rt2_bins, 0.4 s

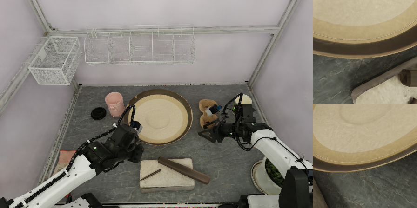R 306 -162 170, 33 77 -54, 76 -56 -33, 56. L 214 120 177, 46 -38 -80, -38 -90 21, 28. Camera -115 37 877, 63 1 -78, -1 -100 -2

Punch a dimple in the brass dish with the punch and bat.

0 87 141 123 121 103 138 97 109 112 123 157 137 77 179
